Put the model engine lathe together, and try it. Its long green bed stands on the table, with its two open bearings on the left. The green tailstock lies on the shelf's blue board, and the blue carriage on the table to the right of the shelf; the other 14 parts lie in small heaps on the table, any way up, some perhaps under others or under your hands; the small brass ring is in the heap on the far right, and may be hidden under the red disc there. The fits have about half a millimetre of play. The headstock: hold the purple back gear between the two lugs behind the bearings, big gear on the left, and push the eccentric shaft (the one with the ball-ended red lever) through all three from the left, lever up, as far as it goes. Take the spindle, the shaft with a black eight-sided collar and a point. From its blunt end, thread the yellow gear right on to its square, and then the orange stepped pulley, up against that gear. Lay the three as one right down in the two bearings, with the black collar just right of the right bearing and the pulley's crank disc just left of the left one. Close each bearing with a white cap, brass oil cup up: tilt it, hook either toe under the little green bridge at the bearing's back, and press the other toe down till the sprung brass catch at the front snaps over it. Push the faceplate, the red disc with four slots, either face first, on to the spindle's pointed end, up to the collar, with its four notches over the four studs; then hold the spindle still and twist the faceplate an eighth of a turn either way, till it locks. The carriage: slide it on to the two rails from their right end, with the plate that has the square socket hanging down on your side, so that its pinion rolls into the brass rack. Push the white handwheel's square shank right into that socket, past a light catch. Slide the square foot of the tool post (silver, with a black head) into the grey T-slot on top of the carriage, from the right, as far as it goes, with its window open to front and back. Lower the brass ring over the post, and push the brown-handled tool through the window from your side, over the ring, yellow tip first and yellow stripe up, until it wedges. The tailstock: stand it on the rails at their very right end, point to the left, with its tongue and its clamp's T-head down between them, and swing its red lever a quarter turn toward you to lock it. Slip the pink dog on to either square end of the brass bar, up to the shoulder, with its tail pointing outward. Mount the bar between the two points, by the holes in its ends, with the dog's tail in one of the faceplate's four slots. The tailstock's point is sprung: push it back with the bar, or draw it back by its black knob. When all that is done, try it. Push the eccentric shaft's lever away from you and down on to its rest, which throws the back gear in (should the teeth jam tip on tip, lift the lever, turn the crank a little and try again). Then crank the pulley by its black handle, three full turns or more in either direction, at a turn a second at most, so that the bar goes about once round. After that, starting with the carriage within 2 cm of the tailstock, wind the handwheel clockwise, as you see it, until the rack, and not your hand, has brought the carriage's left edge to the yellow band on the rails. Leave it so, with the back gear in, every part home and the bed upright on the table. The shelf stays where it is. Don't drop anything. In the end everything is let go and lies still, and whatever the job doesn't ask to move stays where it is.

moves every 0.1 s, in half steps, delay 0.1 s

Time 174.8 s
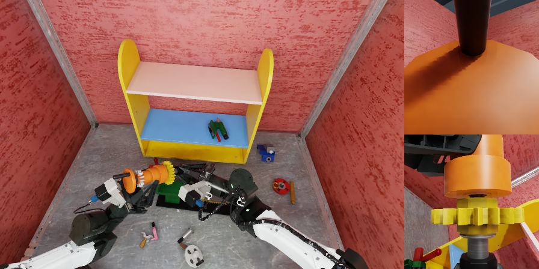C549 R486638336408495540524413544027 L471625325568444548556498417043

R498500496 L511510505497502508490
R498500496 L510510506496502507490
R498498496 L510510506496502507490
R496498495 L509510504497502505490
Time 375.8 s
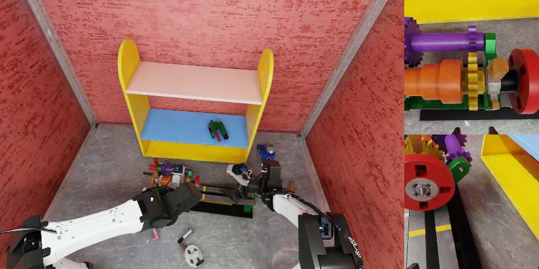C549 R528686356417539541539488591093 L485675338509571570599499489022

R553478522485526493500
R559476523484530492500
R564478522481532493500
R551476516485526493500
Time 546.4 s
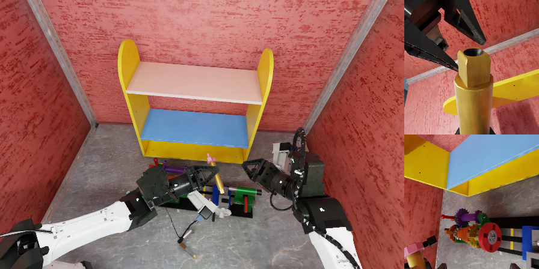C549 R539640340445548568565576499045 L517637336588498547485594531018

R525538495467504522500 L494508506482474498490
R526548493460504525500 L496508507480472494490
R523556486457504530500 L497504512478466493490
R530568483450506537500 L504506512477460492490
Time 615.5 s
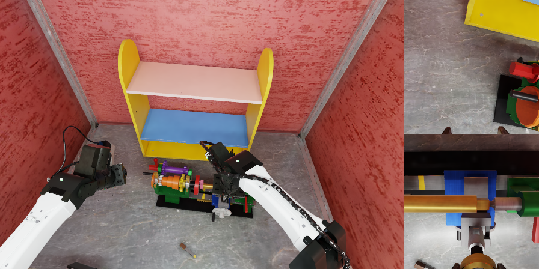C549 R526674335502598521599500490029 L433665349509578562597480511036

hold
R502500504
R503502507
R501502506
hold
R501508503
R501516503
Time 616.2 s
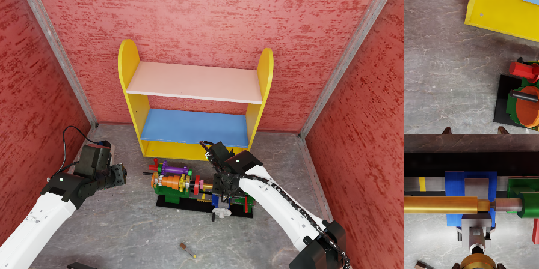C549 R526674335502598522599500490029 L433665349509578562597480511036

R502524501
R503530499
R500528500
R498524503
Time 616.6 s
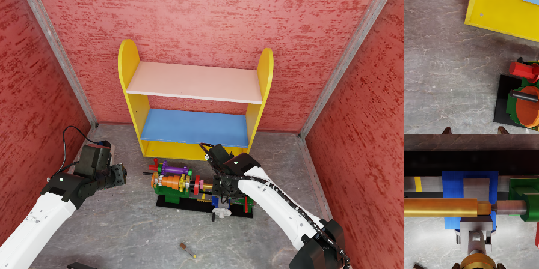C549 R526678335503598521599499490029 L433665349509578562597480511036

R498516503
R499516502
R497518501
R498516499
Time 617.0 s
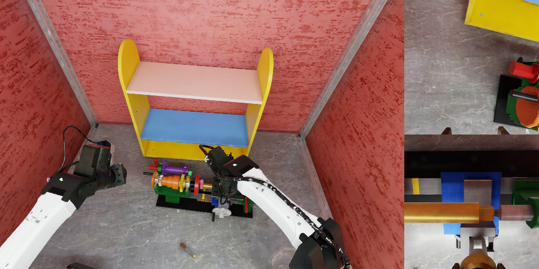C549 R526681336503598521599500490029 L433665349509578562597480511036

R498516499
R500516500
R500516500
R500510500
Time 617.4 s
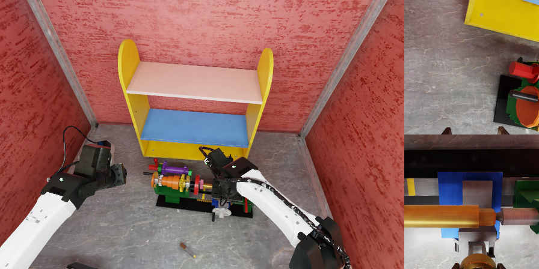C549 R526683336503598521599499490029 L433665349509578562597480511036

R498504499
R498504499
hold
hold
hold
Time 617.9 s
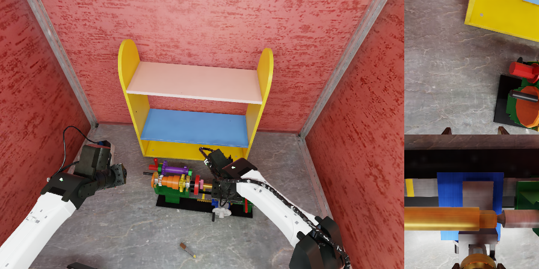C549 R526684336503598521599500490029 L433665349509578562597480511036

hold
hold
R500506500
R500512500
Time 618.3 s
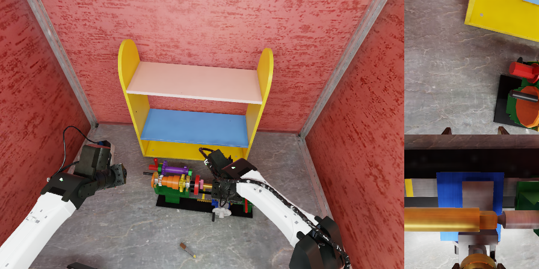C549 R526684336503598521599500490029 L433665349509578562597480511036

R500516500
R500516500
R497516501
R497516501
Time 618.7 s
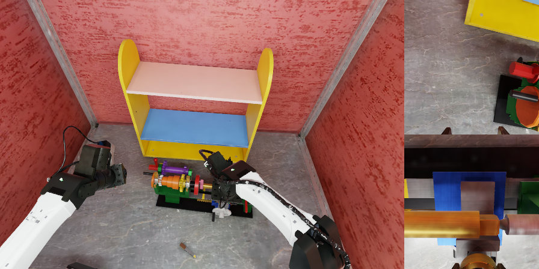C549 R526687336503598521599499490029 L433665349509578562597480511036

R497512501
R500508500
hold
hold
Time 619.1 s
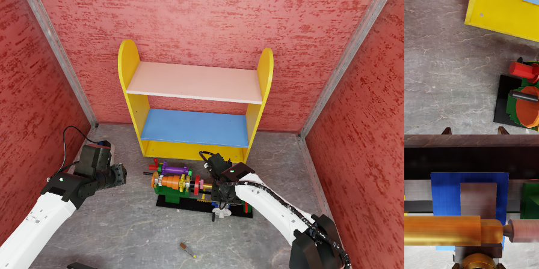C549 R526689336503598521599500490029 L433665349509578562597480511036

hold
R500500500500500500523
R500500500500500500523
R500500500500500500521
hold
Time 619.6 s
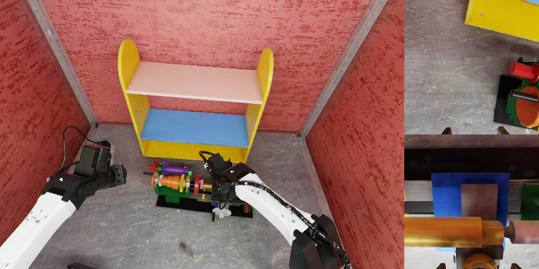C549 R526689336502598522599500490051 L433665349509578562597480511036

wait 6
R511496483493500496500 L509504494498510506500
R519492470487500491500 L516508486497522512500
R519468474488500492500 L531516475496536517500
R514442483492500495500 L543524463494546520500
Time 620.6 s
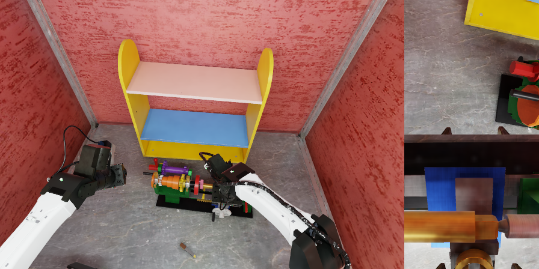C549 R528689333505598517599496490052 L433665348510578562598483506036

R496418509503500502500 L551530454493552522500
R484410525512500508500 L551536447490552522500
R488438519508500505500 L536534454489540517500
R495466508 L537536453489540517500
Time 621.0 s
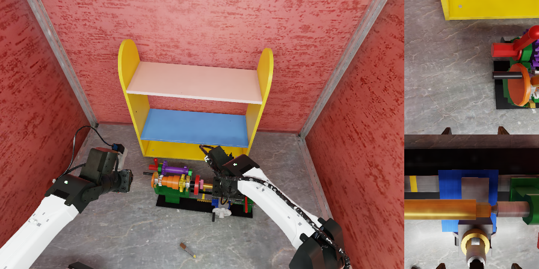C549 R526676336502597523599501490052 L441666344515580558598493483036

R500490500 L539540451488544519500
R500494500 L548544443487550520500
R498494503 L548546440486552522500
R497492505 L548546440486554522500
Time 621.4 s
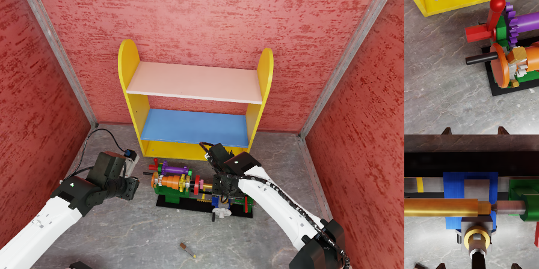C549 R526676336503598521599500490052 L446668341519582554594500467036

R498492506 L546548439485554524500
R498494503 L546552439485554524494
L544554438484554525494
L543554440484554525500
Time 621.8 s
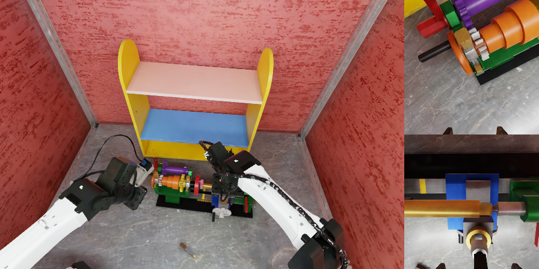C549 R526675336502598522599500490052 L455672334523586546581509442031

L542552439484554525500
L542550439484554525500
L542546439485554524500
L542542439487554525500
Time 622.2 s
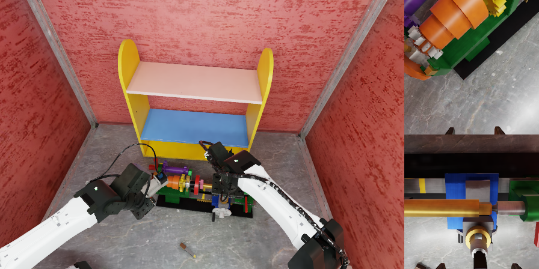C549 R526675336503598522599500490052 L463677327523590536562515423031

L542536442488554523500
L541532443488554523500
L539528447488552523500
L540528445488552523500
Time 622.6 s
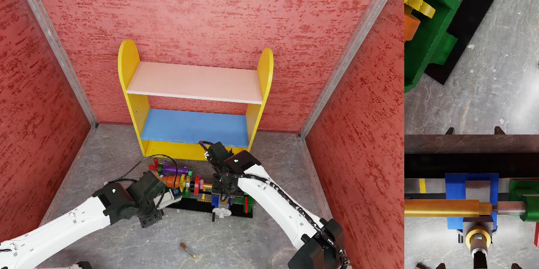C549 R526675336503598522599500490052 L470682321521594527538517409031

L537530443488554523500
L535530442488554523500
L532528442487554525500
L532528442487554525500
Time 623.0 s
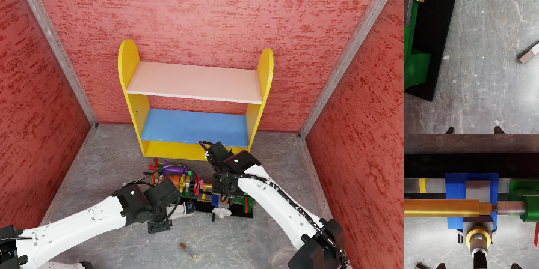C549 R526675336503598522599500490052 L478686315517597519512517402031

L531528441487552525500
L527530439487552527500
L526530438487552527500
L524530440487554527500
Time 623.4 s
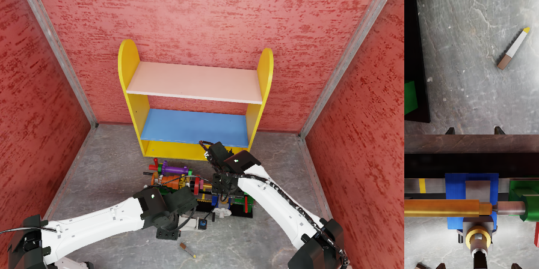C549 R526675336503598522599500490052 L486689309512598513485515402031

L521530442486552529500
L517528444486552529500
L513526447486548529500
L500522452488538526500
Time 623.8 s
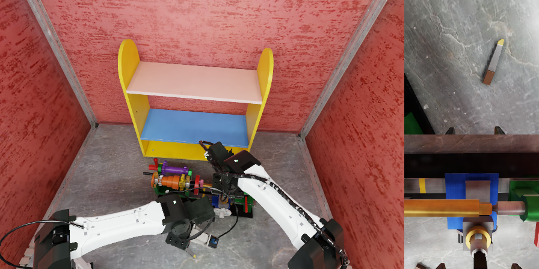C549 R526675336503598522599500490052 L494692304505600508460510409031

L495518459489528521500
L492514464491520518500
L493512467492516516500
L494514468492514516500
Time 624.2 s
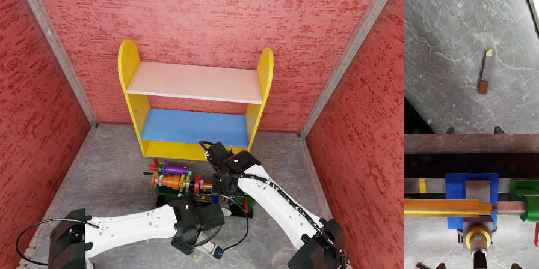C549 R526675336503598522599500490052 L497694301502600507450507414031

L491514470492512516500
L491516473492512516500
L490514472493512515500
L487512472493510515500
